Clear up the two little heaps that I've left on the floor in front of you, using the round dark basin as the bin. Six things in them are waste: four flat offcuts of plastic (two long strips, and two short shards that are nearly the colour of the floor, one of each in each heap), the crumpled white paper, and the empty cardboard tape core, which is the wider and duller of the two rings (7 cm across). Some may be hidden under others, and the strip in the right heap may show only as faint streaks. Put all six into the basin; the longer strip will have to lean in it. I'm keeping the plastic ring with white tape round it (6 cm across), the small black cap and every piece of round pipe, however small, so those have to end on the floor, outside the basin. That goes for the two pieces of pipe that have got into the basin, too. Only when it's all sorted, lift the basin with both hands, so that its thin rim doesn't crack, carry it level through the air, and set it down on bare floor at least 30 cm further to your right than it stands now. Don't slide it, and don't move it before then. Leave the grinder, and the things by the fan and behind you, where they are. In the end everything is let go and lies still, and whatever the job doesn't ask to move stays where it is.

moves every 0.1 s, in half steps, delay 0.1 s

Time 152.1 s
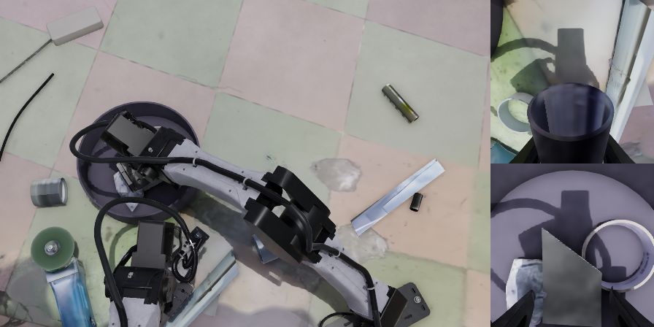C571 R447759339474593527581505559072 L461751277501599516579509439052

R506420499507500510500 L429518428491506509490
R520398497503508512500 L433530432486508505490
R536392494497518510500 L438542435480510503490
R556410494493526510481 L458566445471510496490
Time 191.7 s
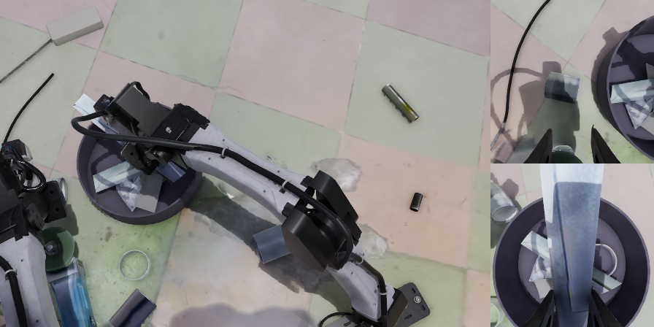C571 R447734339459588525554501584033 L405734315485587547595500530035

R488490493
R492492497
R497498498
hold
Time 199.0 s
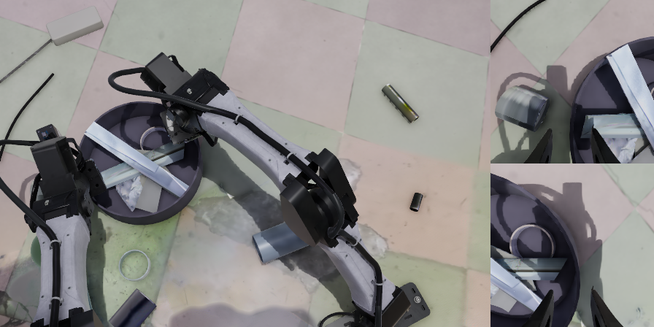C571 R470744354486596523589502545034 L416743329476583551590499544035

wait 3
R502516504498500499500 L500516500498500499500
R505530506495500496500 L500528500494500498500
R507540508494500495500 L500538500492500497500
R504530505 L500528500494500498500
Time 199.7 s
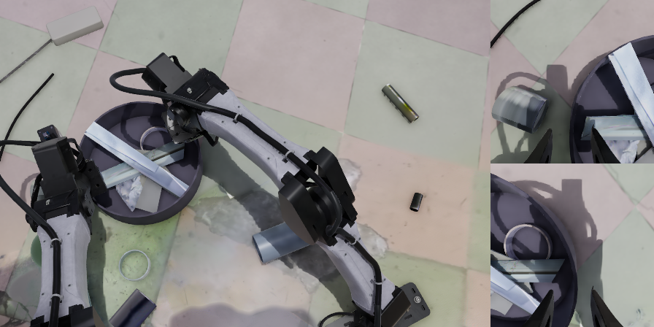C571 R471746354488597522590501544034 L416746329476583550590499544035

R499520502 L500520500
R496514499498498499500 L502514501498500499500
R497518498 L500518500
R496522499 L501520498494500498500
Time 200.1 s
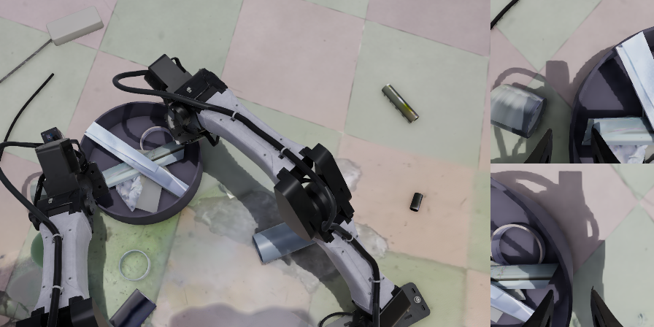C571 R472751355490597520590500543034 L416750329477584548590500544035

R497522498498498499500 L500518500
R497524498497498498500 L500516500
R498526496 L499512502497500498500
R497520498 L499508502
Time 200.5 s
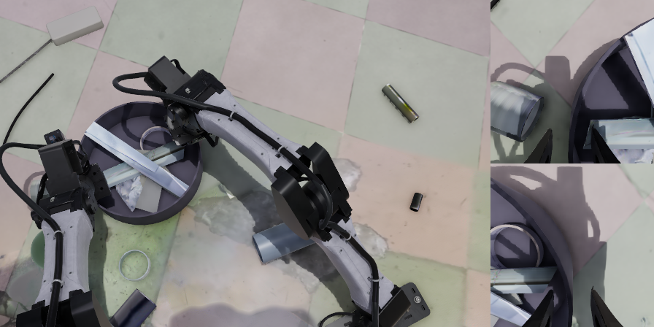C571 R472753355491598519590500543034 L416753329478586546590500544035

R497508498 L500504503
R497504498 L500498503
R497504498 L499494504
R497504498 L499494504
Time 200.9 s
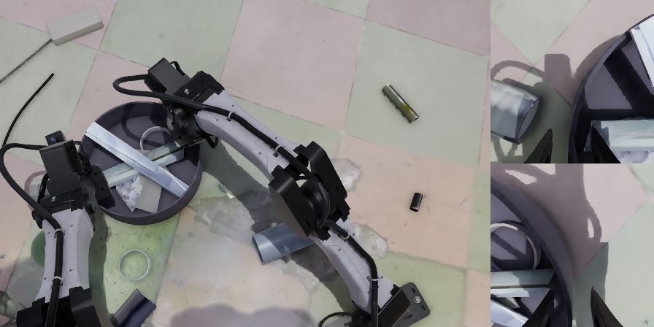C571 R472754355492598518590499543034 L416754328478586546590500544035

R497504498 L499494504
R498504496 L499494504
R499504494 L499494504
R501504496 L498492506
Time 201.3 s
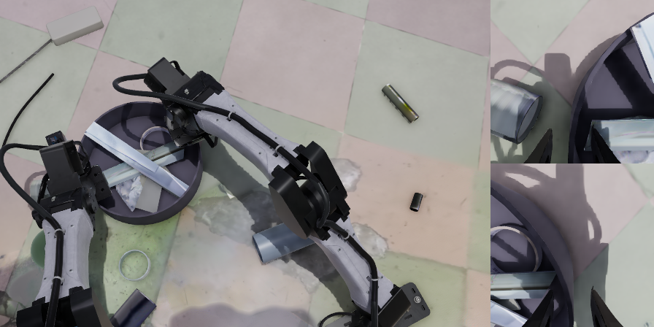C571 R471754355491598519590500543034 L416754328478587545590500544035

R501504496 L498492506
R501502496 L498490506
L499494504
R497498498 L499496502
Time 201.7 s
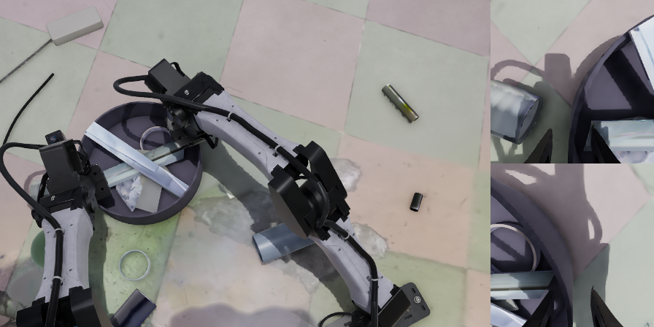C571 R472755355492598518590499544034 L416754329478586545590500544035

R497496500
R497496500
R497496500
R497496500
R499496502
R499496502
R499496502
R499496502
R499496502
R499496502
R499496502
hold
R499496502500500500466 L500498500500500500466
R499496502500500500466 L500498500502500501466
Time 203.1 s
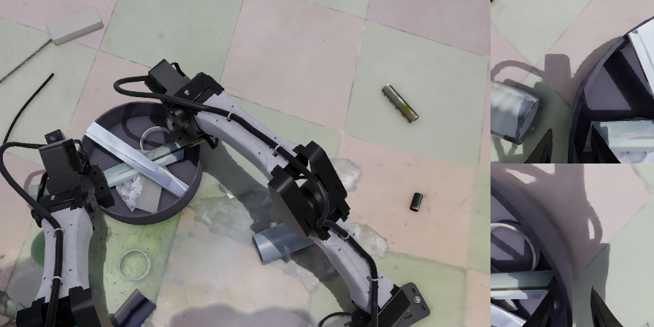C571 R472755355492598518590500544023 L416754329478586546590500544023

R499496502500500500490 L500498500502500501490
R501496506503498500493 L500500500499504502493
R499496504502498501493 L500500500499504502493
R500498503500498500493 L500498500499504502493
hold
R499496502
hold
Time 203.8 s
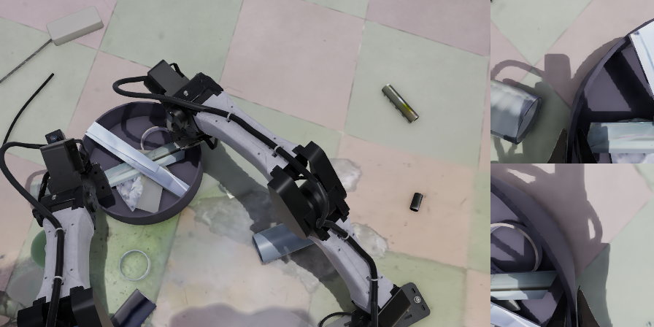C571 R471755354492598518590500543008 L416754329478586545589500545008

hold
hold
R500480503502498501493 L500480500502504501493
R500462503 L500462500
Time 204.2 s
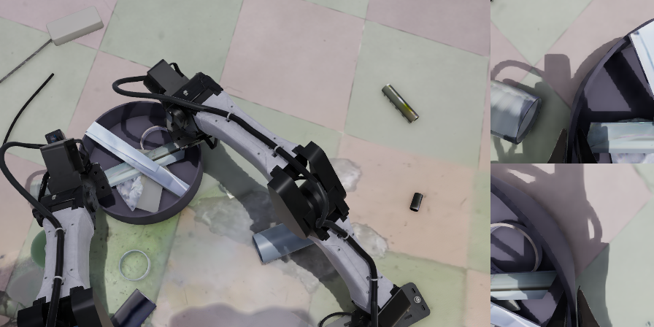C571 R472755354492598518590499543008 L416753329478586545589499545008

R500440503505498504493 L500440500505502504493
R496424505506496505493 L497420500505502506493
R511418508508496506493 L512412504507502508493
R525416513510496507493 L527410510510502507493
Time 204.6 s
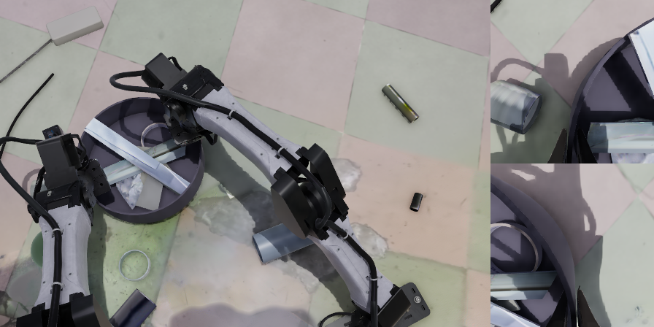C571 R472748354493598518590499543008 L417747329479587545590499544008

R555436516508496506493 L552434513508500506493
R582442523509498504493 L579444521509502504493
R593452521508498503493 L588454522509502504493
R594464517505498504493 L589462518508502503493
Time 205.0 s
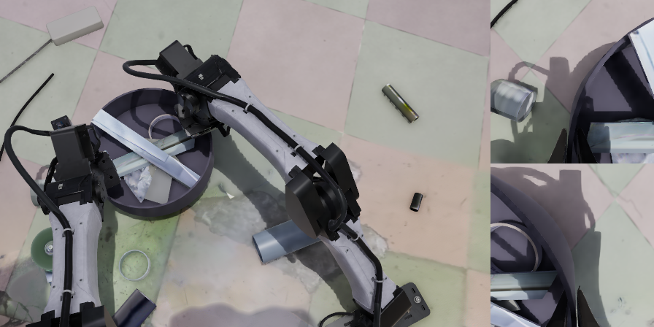C571 R480743357492598519590499544008 L425741331477586546589500545008

R591474514505498504493 L587470514505502504493
R588478512 L582472513504502505493
R591480514504500505493 L583472516505502504493
R594482514 L587476516505502504493
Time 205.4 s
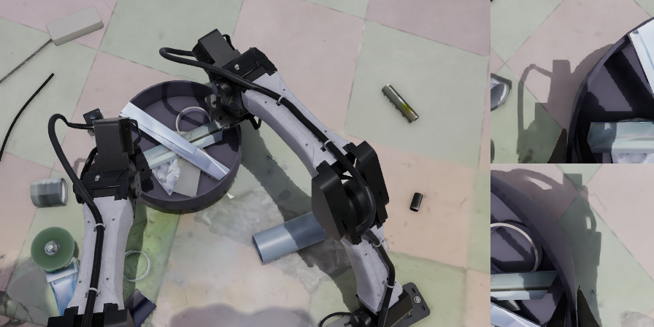C571 R493740360492598520590499544008 L439740333476585547589500545008

R595488512 L587484516
R599494513 L590492519
R599500513 L592496520
R598500512 L589498518
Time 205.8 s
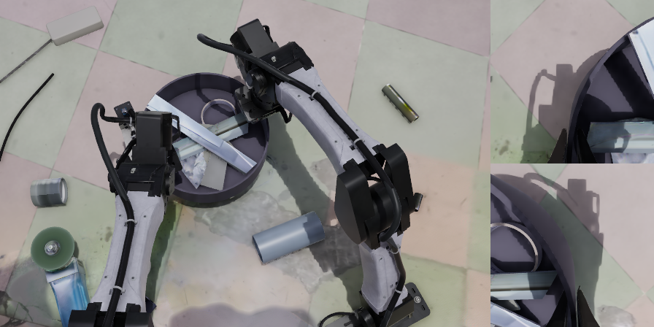C571 R507739362490597521590499545008 L452737336475584548589500545008

R596498511 L589496518
R596498511 L590496516
R593498511 L587496516
R593500511 L588496515
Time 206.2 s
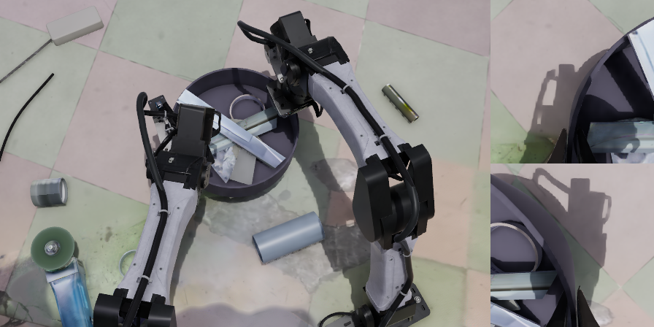C571 R521739365491598520590499544008 L467738339476584548589499545008

R592500510 L588496515
R590500509 L587496514
R593500508 L588498515
R593500508 L589496513
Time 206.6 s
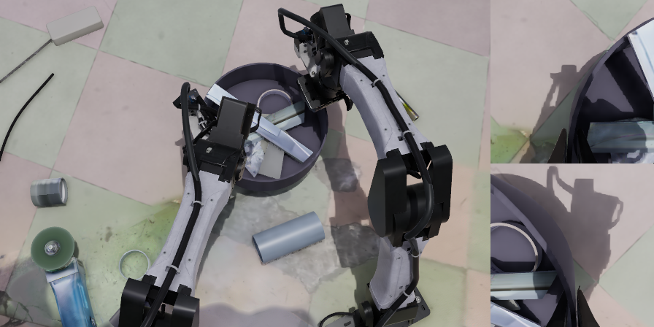C571 R535739368491598520590499544008 L481738342477584548589499545008

R590500506 L587496514
R584512507 L583508511
R580522506498498503493 L579520511
R555544503 L555540506498500503493
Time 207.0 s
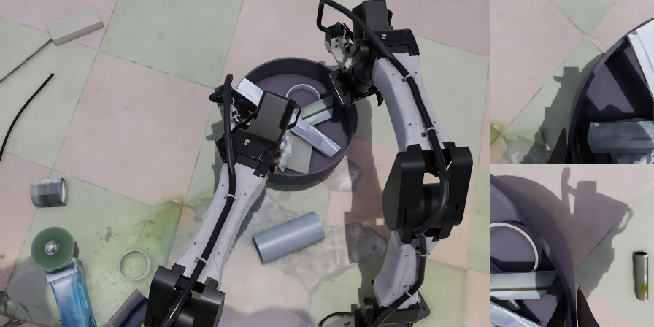C571 R550739371491597521590499543008 L495738346477584549590499544008

R529560501496496505493 L530554500
R508570496494496505493 L510560497494500505493
R503566492492498504493 L501560491492500504493
R503560490493498502493 L501556488490500503493
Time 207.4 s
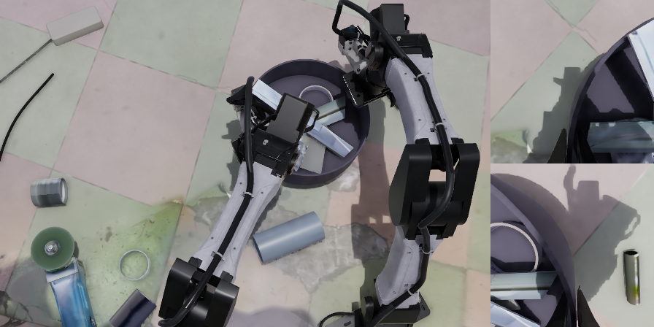C571 R556744372491597521590499543008 L501743347477584550590498544008

R501556488493498502493 L499552487490502503493
R501552488493498502493 L499550487492502501493
R503548490493498502493 L501546488492502501493
R502542487493498502493 L501540486492502501493
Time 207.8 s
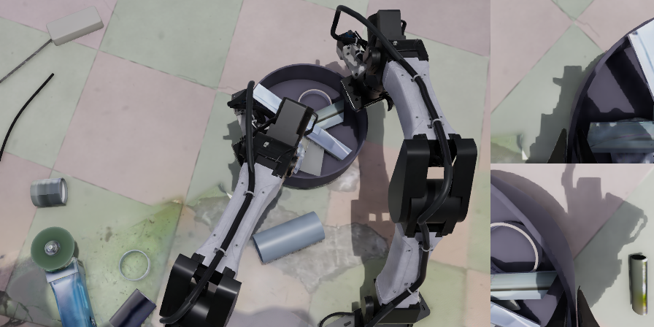C571 R556748373491597521590499543008 L501747347477584549590499544008

R502542487493498502493 L501540486492502501493
R502544487493498502493 L501542486490502503493
R502544487493498502493 L501542486490502503493
R502540487493498502493 L499538487493502502493
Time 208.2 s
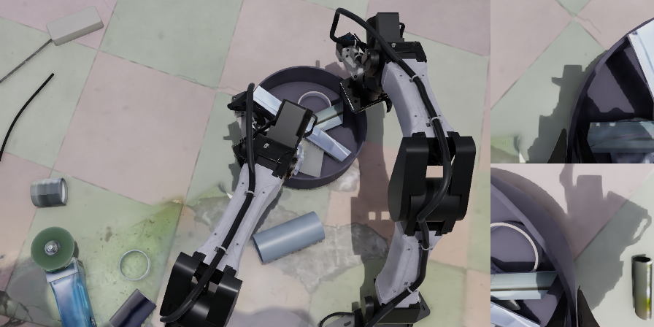C571 R556751372491598520590499543008 L501749347477584549590499544008

R502536487493498502493 L499534487493502502493
R501530486493498502493 L498530486493502502493
R501530486493498502493 L498526486492502504493
R501530486493498502493 L498526486492502504493
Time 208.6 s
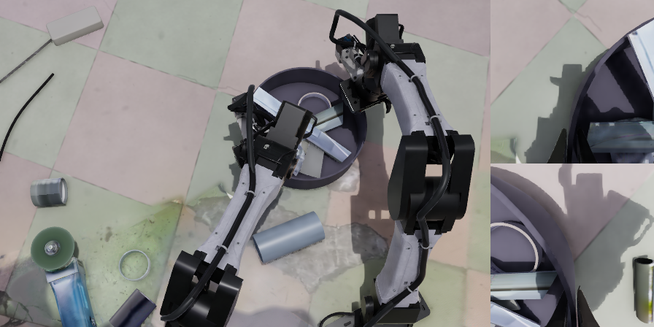C571 R556752373492598520590499543008 L501751347478584549590498545008

R498528486495498504493 L498524486492502504493
R498528486493498502493 L498524486492502504493
R499528484493498502493 L498524486492502504493
R499534487495498504493 L498530486492502504493
R499540487495498504493 L498536486492502504493
R499544484493498502493 L498540486492502504493
R501546486493498502493 L498544486493502502493
R499546487493498502493 L498544486493502502493
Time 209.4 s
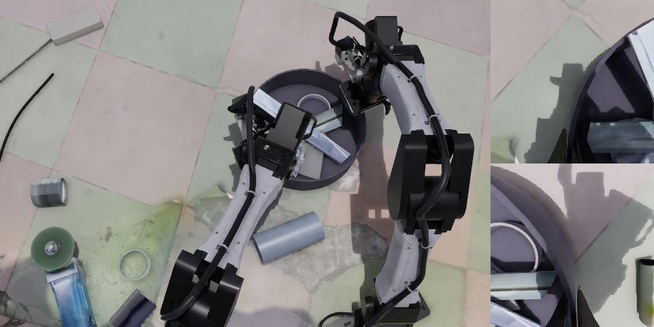C571 R556753373491598520590499543008 L501752347477584549590498544008

R501542486493498502493 L498540486490502503493
R499540484492498504493 L497536483490502503493
R499540484492498504493 L499536484490502503493
R499540484493498502493 L499536484490502503493
R499540484492498504493 L499536484492502504493
R499540484492498504493 L499536484492502504493
R499540484492498504493 L497536483490502503493
R499540484492498504493 L497536483490502503493
R499540484493498502523 L497536483490502503523
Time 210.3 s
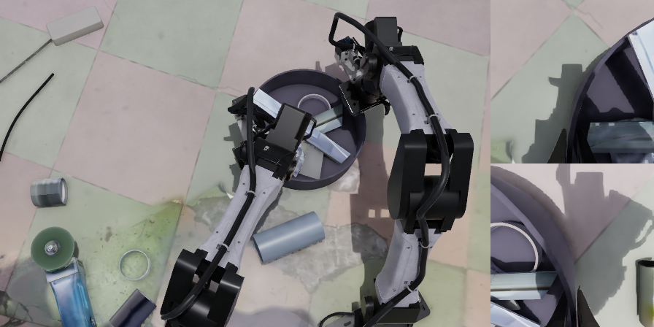C571 R556754373492598520590499543008 L501753347478584549589498545008

R499540484493498502523 L499536484490502503523
R500540480490500503516 L496534485492500504516
R496534475488504503500 L494524491496494502500
R495520484492506504500 L495518494499492502500
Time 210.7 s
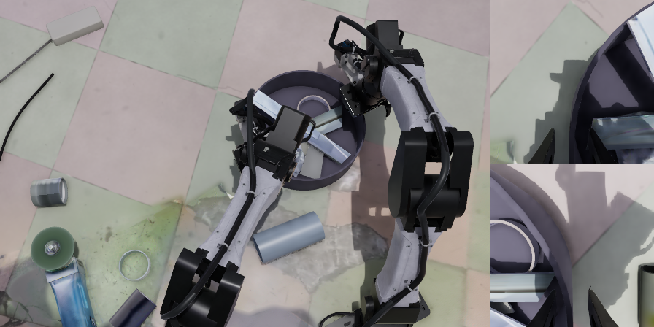C571 R556757373491598519589499546029 L501756346479586547591501541030

R496506492496506502500 L497514498500492500500
R498500496 L498510499502494501500
L497506500
R498460499509504501500 L497466500508496499500
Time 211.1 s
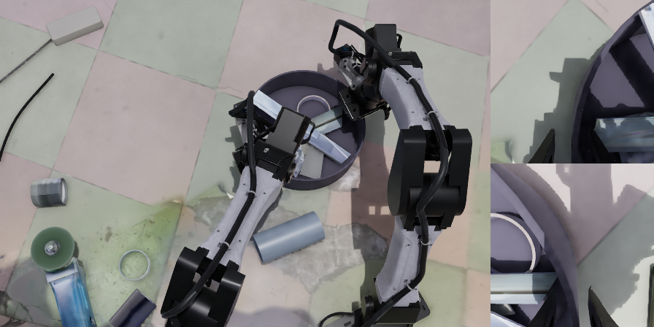C571 R556759371490598517589501546029 L501757345478586546591501542030

R498420499519502501500 L498426499514498498500
R504394501522500501500 L496400495515500496500
R510372507526500502500 L494376491516500495500
R522394506522500501500 L492374484519500494500
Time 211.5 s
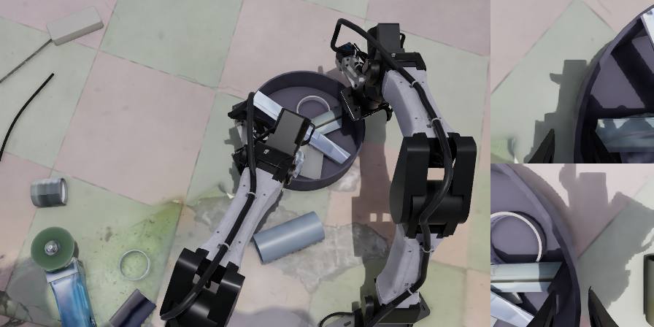C571 R556753370489597520590500544029 L500755344477586546590501544030

R530418510520500500500 L490386480519500494500
R533432509518498499500 L489408477516500495500
R527438507516496499500 L491424481515500496500
R521442505514494498500 L493432485514500495500
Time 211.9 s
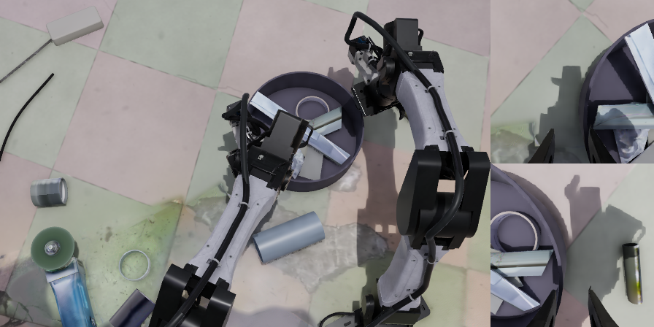C571 R561746369489596525591500542029 L498746340478584549590498544030

R518444506514494498500 L495432489514502495500
R517442507515494496500 L497428490514502495500
R517440507517494497500 L497426490516502495500
R517442507517496497500 L497426490516502495500
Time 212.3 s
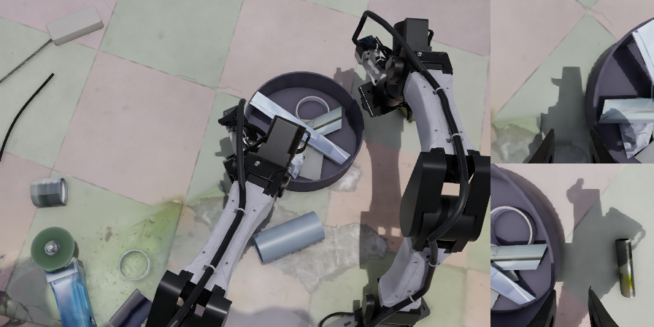C571 R563745368489596525591499542029 L497745338478584549590498544030

R512446507514496498500 L500432493514502495500
R508452506511496498500 L501436498514502495500
R505456506511496498500 L503440502512502497500
R503454510514496498500 L503442502512502497500
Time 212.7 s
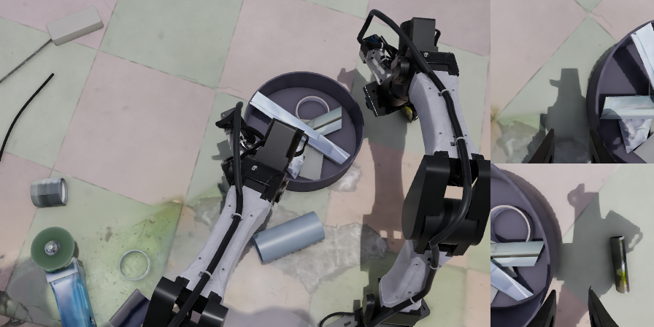C571 R565743368489596526591499542029 L496744336478584550590497544030

R505454511514496498500 L503440502514502495500
R503454510512496497500 L503440502514502495500
R503460510511496498500 L503448502511502495500
R503472510508498499500 L503466502507500498500
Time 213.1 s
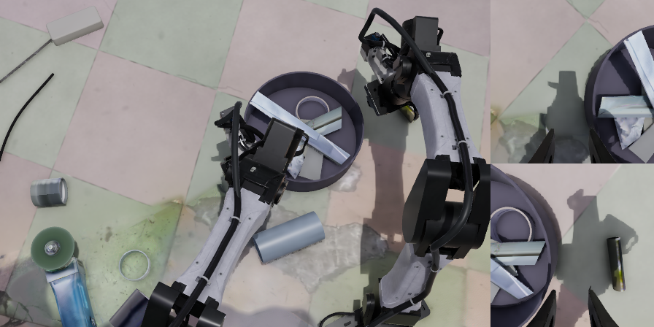C571 R565739369489595530590497543030 L496738336480582554590494544030

R502488504 L502488501
hold
hold
hold
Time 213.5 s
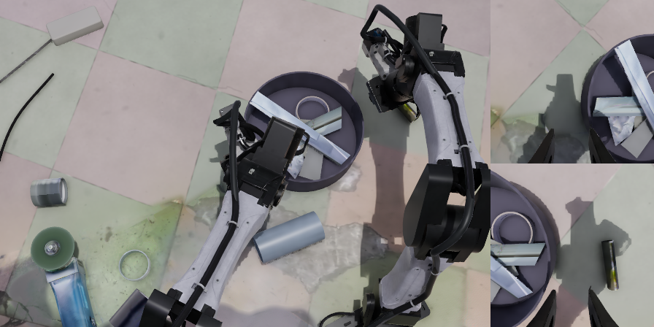C571 R565738369489594531590496544030 L497736336480581555590493543030

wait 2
L502498504
L502500504
L500502503
L500508500
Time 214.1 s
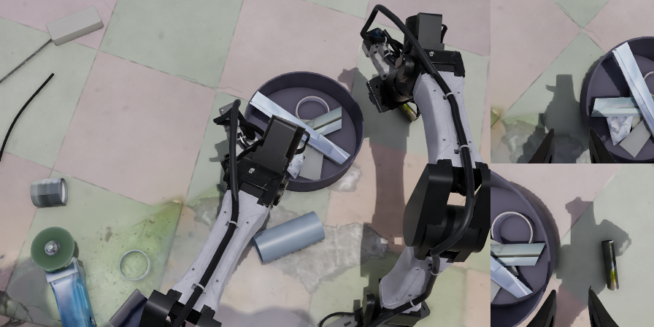C571 R565738369489594531590496544030 L497735337480581555590493543030

L500508500
L500506500
L500506500
L500506500
L500506500
L500506500
L500506500
L500506500
L500506500
L500506500
L500506500
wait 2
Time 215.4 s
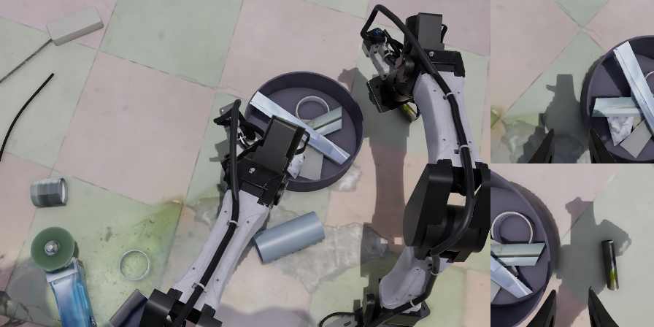C571 R565738369489594531590496544030 L497736337480581555590493543030

hold
hold
hold
hold
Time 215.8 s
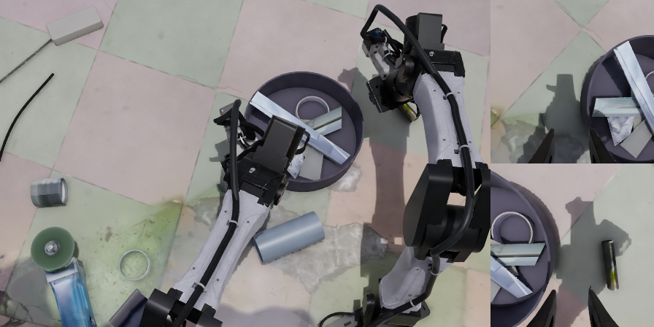C571 R565738369489594531590496544030 L497736337480581555590493543030

hold
hold
hold
hold
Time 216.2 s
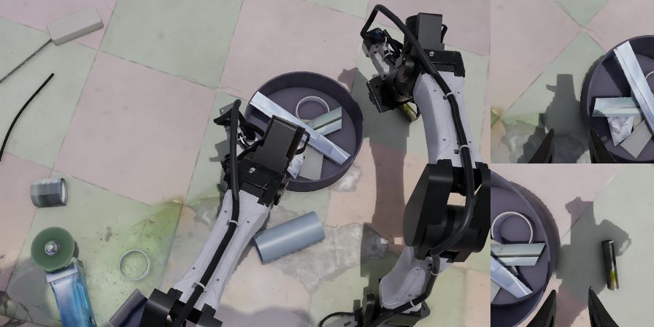C571 R565738369489594531590496544030 L497736337480581555590493543030

done
